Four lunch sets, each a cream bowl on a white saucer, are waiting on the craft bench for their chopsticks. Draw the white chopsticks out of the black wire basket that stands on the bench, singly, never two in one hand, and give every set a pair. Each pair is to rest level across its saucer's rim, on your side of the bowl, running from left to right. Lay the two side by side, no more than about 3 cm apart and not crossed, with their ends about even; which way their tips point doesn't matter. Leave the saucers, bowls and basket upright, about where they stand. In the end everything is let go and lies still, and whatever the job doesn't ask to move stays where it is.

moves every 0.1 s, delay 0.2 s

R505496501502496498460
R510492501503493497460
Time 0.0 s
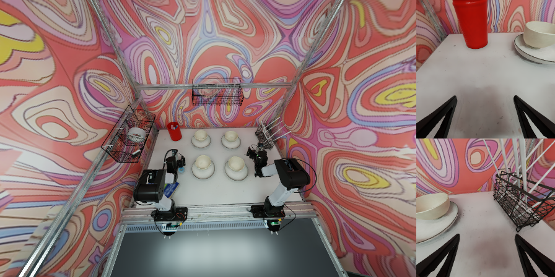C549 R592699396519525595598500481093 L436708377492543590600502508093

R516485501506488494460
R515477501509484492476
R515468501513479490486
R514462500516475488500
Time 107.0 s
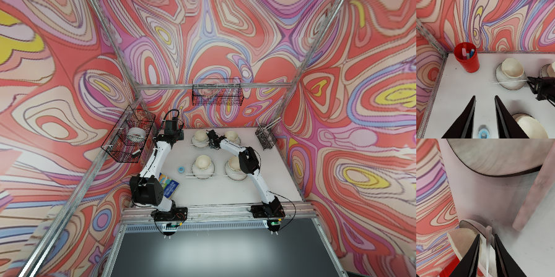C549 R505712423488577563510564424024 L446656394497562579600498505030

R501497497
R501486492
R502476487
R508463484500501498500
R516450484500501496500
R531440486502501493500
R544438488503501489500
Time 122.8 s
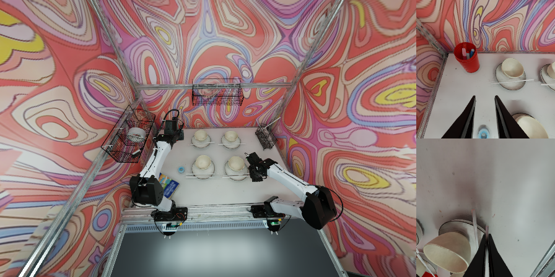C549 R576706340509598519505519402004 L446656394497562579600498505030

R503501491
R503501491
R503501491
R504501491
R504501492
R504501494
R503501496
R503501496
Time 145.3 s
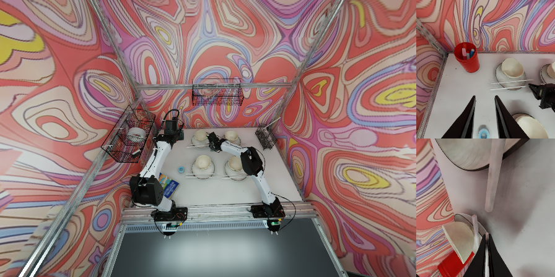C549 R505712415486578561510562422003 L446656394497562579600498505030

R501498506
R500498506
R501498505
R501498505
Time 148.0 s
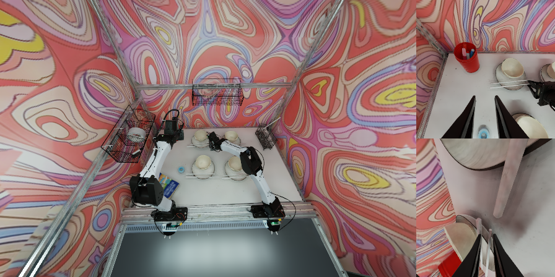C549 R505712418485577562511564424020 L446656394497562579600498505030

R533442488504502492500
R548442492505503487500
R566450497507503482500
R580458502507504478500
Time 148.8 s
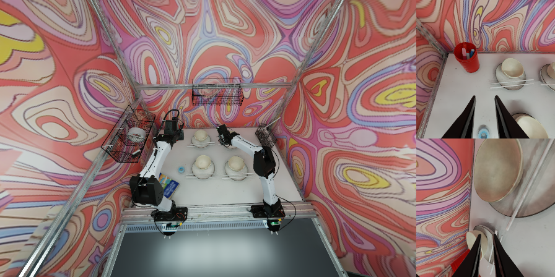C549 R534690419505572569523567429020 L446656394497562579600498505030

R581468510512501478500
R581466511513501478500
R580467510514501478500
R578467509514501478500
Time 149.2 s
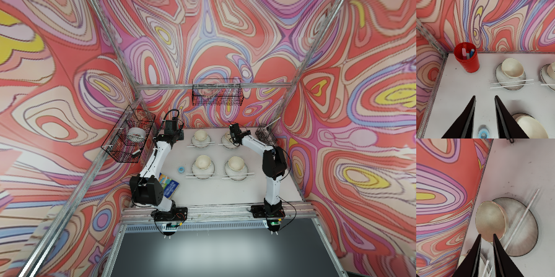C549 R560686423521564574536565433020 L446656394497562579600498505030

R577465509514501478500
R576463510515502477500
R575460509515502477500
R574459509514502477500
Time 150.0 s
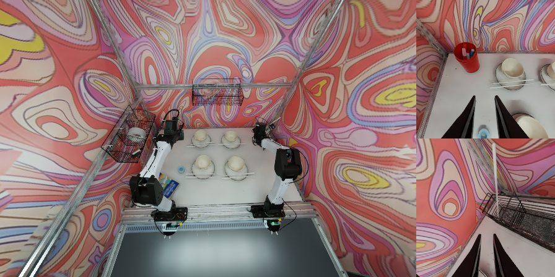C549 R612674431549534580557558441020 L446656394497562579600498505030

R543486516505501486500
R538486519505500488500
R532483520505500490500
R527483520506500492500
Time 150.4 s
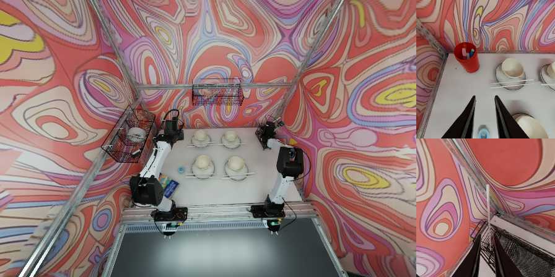C549 R629672435556524579562551441020 L446656394497562579600498505030

R520487519505499494500
R515492518504498496500
R508494512503498498500
R502493507502498499500
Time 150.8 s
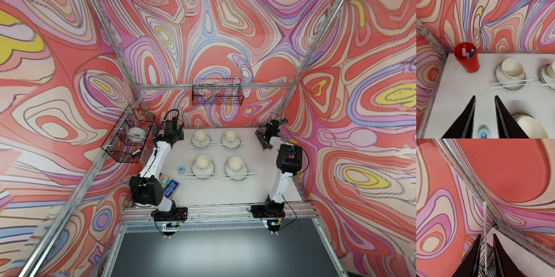C549 R638670441559518579565548441020 L446656394497562579600498505030

R498491503503498499500
R497491502503498499500
R497492502502498500500
R497493501
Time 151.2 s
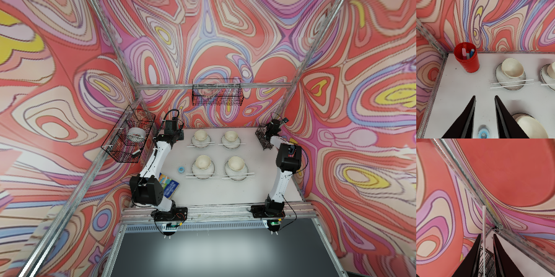C549 R639670442559517579565548441020 L446656394497562579600498505030

R497493501
R497493501
R497493501
R497493501
R497493501
R497493501
R498494501
R498493500
R499494500
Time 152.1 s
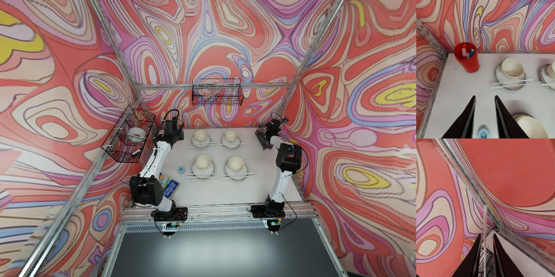C549 R639670443558517580566548442020 L446656394497562579600498505030

R499494500
R500494500
R500494499
R506495508502500500510
R511497515502500500510
R510499515502500500506
R511510513
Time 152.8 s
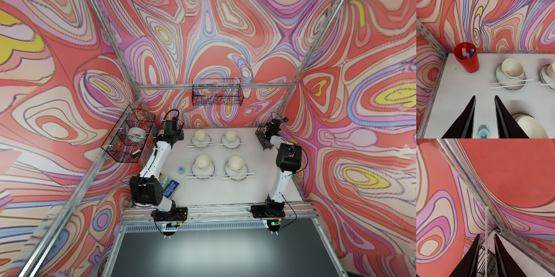C549 R640667445558514580566549444029 L446656394497562579600498505030

R509516511497500501500
R509514513497500501500
R508512511497500501500
R507510508497500501500
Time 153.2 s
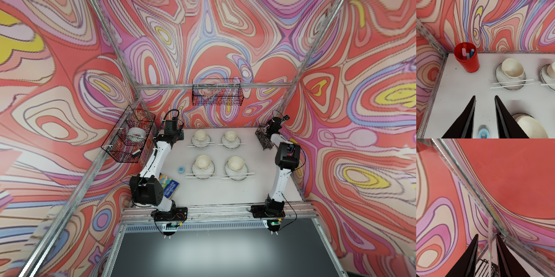C549 R643667450558513580566550444029 L446656394497562579600498505030

R506510507497500501500
R506511507497500501500
R506512507497500501500
R504513505497500501500
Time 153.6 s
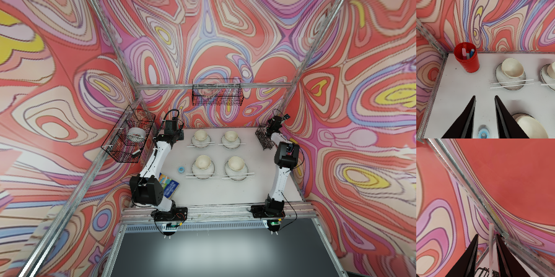C549 R645667452558512580566550444029 L446656394497562579600498505030

R503513503496500501500
R502511502497500500500
R502510502
R502510501
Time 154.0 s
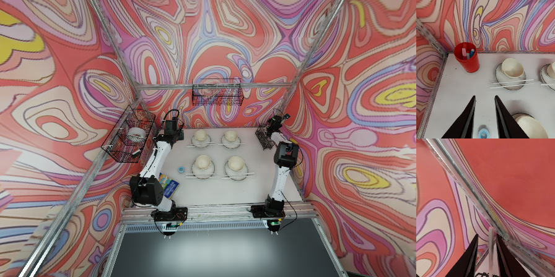C549 R646668454558513580566550444029 L446656394497562579600498505030

R502509501
R502508500
R502507500
R501507500
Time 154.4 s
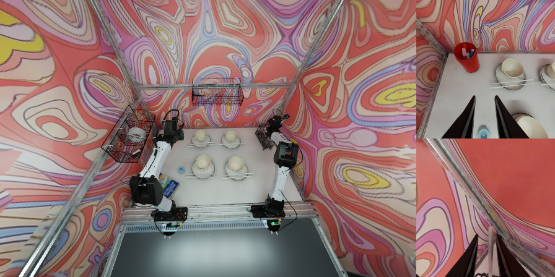C549 R646669454558514580566550444029 L446656394497562579600498505030

R501507500
R501508500
R501507500
R501507500
R501507500
R501507500
R501507500
R501507500
R501507500498500501471
R501506500498500501471
R501504500499500501488
R499502500500500501494
R500502500500500501494
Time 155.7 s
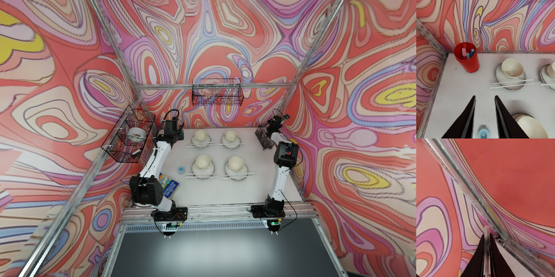C549 R646670454558515580566549443007 L446656394497562579600498505030

R500502500500500501494
R500491501500500500494
R500480501501500498494
R499463500501500495494
R497451498501500492494
R494441493500501489494
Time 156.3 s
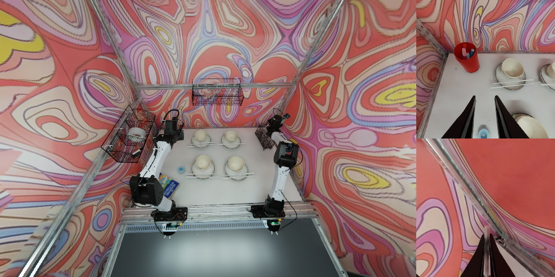C549 R647667455558514580567548443007 L446656394497562579600498505030

R493432489500502487494
R495424481500504488494
R494414476502505489494
R495410470504506492494
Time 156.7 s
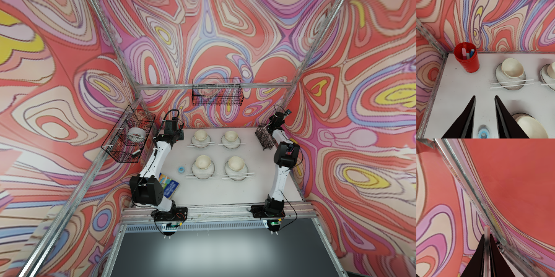C549 R647658454560511579571539441007 L446656394497562579600498505030

R497413465504507495494
R495423459502509499494
R492433455499510502494
R477453449494510508494
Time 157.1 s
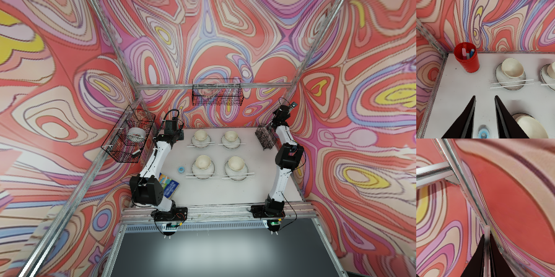C549 R648639449564506577570536439007 L446656394497562579600498505030

R463468445490510512494
R448495446487509518494
R442514449486509523494
R443535451486510526494
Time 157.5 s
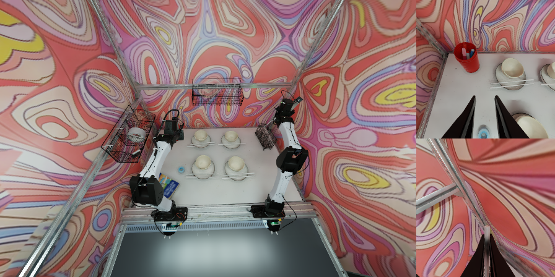C549 R641627438569515571563535431007 L446656394497562579600498505030

R447547451485512528494
R449554450486514529494
R450553450487515528494
R450557455488515527494
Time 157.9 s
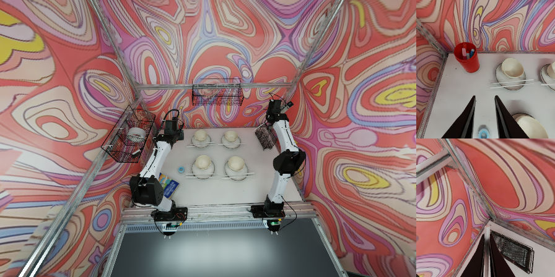C549 R622638428565542563551537423007 L446656394497562579600498505030

R450564459486515526494
R449571466485514526494
R449577470484513526494
R451576473484512524494
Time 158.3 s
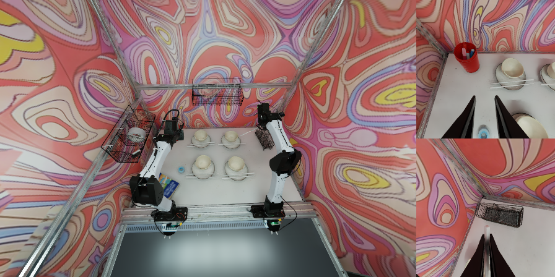C549 R604656417555568549531538413007 L446656394497562579600498505030

R454572474484511522494
R458566477486510519494
R461562479486509517494
R466556481487508515494
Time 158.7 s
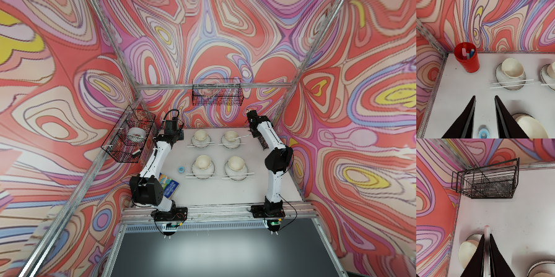C549 R590678412541584534515531406007 L446656394497562579600498505030

R469551483489507513494
R475547485490506510494
R479542488492505508494
R484536492494503506494
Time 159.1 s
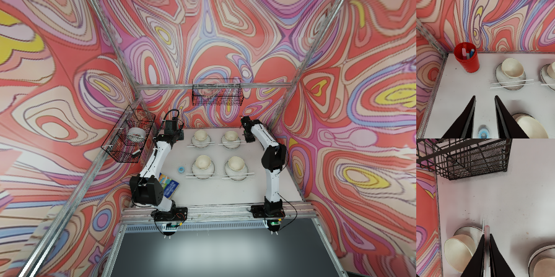C549 R581694409530593523506522403007 L446656394497562579600498505030

R489532494495503504494
R493522493497502501494
R495514493497502500494
R497508491497501499494
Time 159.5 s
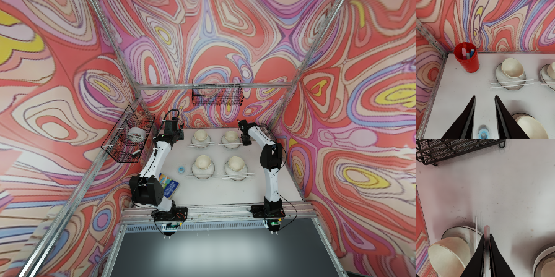C549 R578702409525595519503519402007 L446656394497562579600498505030

R498505491497501499494
R498504490497501499494
R498504490497501498494
R499505489496501498494
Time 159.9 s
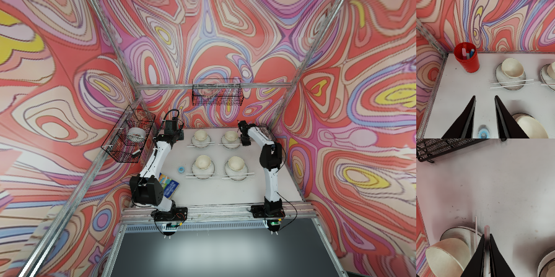C549 R577704410524595520502520402007 L446656394497562579600498505030

R499505489496501498494
R499505489496501498494
R499504489496501498494
R499504489496501498494
R499505490496501498494
R499504490497501498494
R498511495497501498494
R497517499496501497494
R498518498496501497494
R498516500497501497494
R498509500498501497494
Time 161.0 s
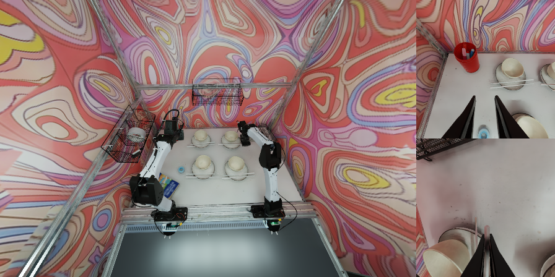C549 R577708411525595518502518402007 L446656394497562579600498505030

R498506501
R498506501
R498506498498501497494
R499506498498501497494
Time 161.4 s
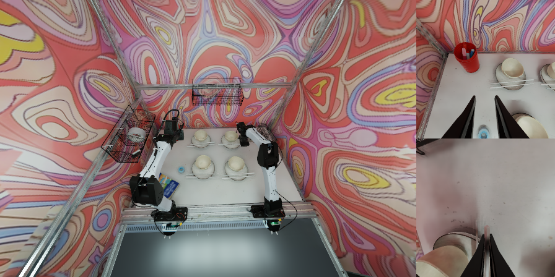C549 R576711413525595518502518402007 L446656394497562579600498505030

R499505499499501497494
R499504497499501497494
R499503496499501497494
R499501496499501497494
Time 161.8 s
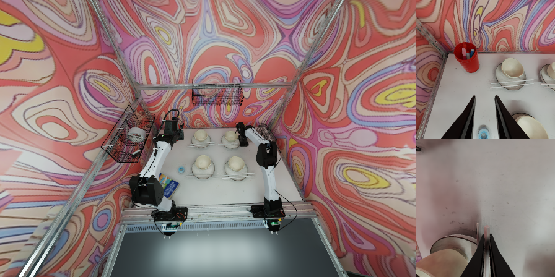C549 R576713414525595518502518402007 L446656394497562579600498505030

R500502495498501497494
R500502495498501497494
R500501495498501497494
R500500494498501497494
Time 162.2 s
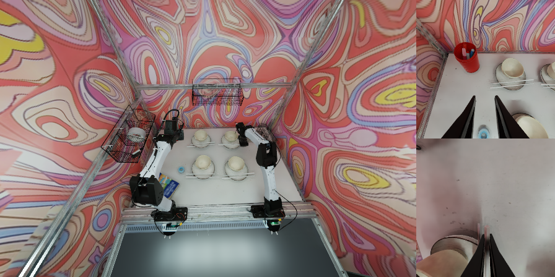C549 R576713415525595518502518402007 L446656394497562579600498505030

R500500494498501497494
R500500493498501497494
R500500493498501497494
R500500493498501497494
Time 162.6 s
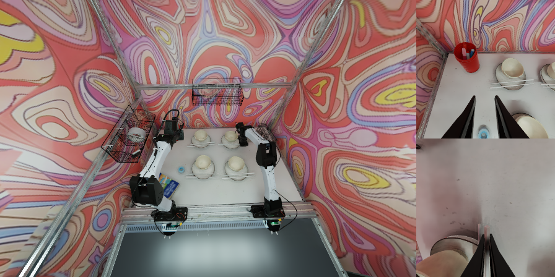C549 R576714415525595519502519402007 L446656394497562579600498505030

R500500493498501497494
R500500493498501497494
R501500493498500497494
R502500493498500497494
R503500494498500498494
R503501494498501498494
R503501494498501498494
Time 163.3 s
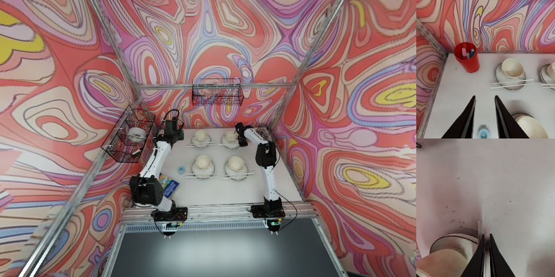C549 R575714415526595519503519402007 L446656394497562579600498505030

R503501494498500498494
R503501494498500498514
R502501494497500499510
R502501494497500499508
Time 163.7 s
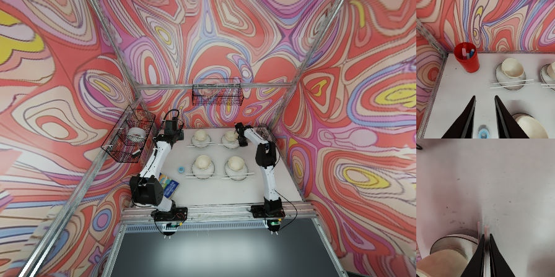C549 R575713415526595519502519402008 L446656394497562579600498505030

R502501495
R502501496
R502501497
R502498497
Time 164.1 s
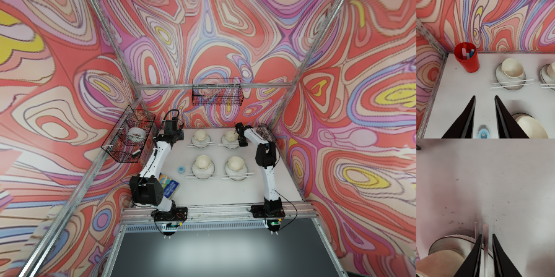C549 R575714414527595518502518402017 L446656394497562579600498505030

R502495497
R502485496
R502477495
R502467492
R502461488497500499500
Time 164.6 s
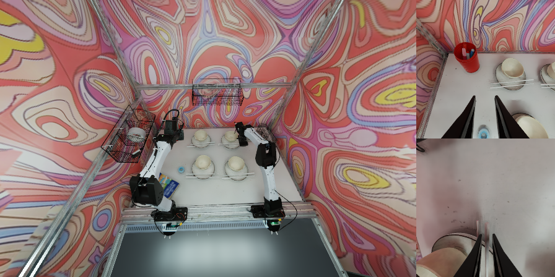C549 R575711414526595518502518402017 L446656394497562579600498505030

R503459475496500498500
R503458465494500498500
R504461456494500498500
R505457454497500499500
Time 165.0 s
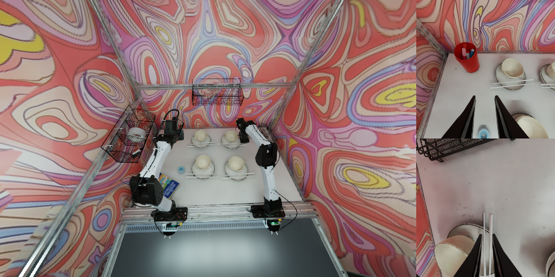C549 R575701412527595517502517402017 L446656394497562579600498505030

R506460455
R506465460501501500500
R504467467502501500500
R504468471
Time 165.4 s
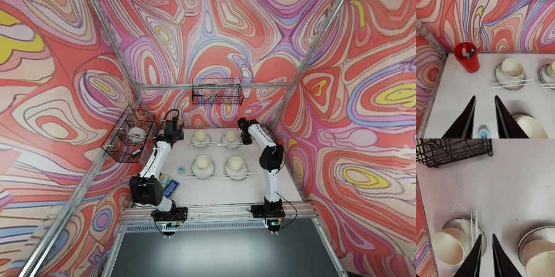C549 R576691402527595515503515401017 L446656394497562579600498505030

R503480481
R504495485
R504501488
R503500493
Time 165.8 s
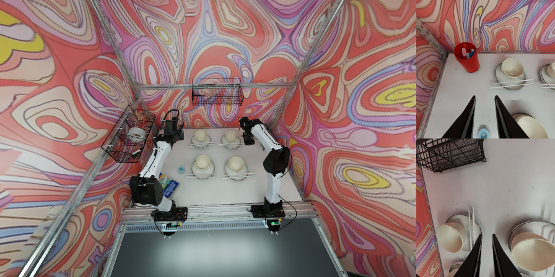C549 R576685395527595516502516401017 L446656394497562579600498505030

R502493497503500500500
R502492497503500500500
R502492496
R502490496503500500500
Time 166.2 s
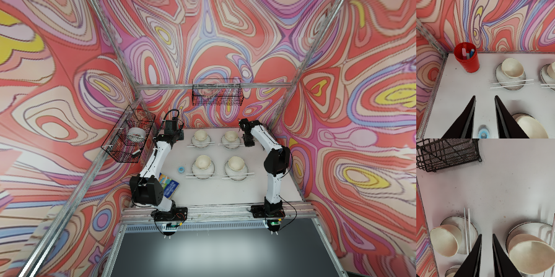C549 R576687394527595514502514401017 L446656394497562579600498505030

R502490496
R502490496
R502489495
R503489495
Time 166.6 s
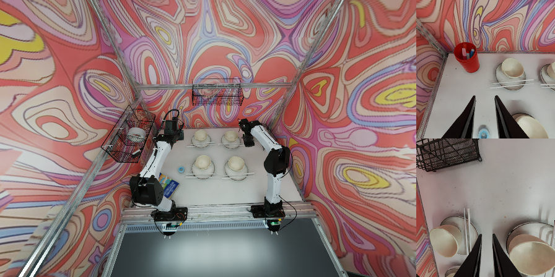C549 R576688394527595515502515401017 L446656394497562579600498505030

R503489495
R503489495
R503490495
R503490495
R503490495
R503489496
R502489496
R503489496
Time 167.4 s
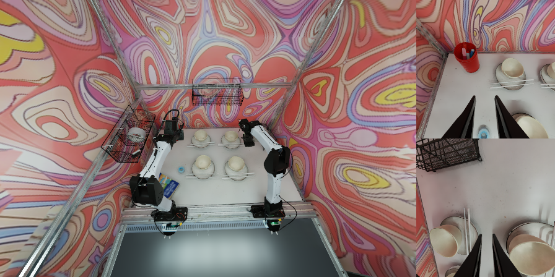C549 R576688394527595515502515401017 L446656394497562579600498505030

R503489495
R502489496
R503489496
R502489496
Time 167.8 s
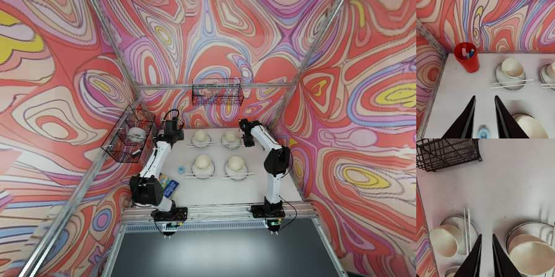C549 R576688394527595515502515401017 L446656394497562579600498505030

R503489496
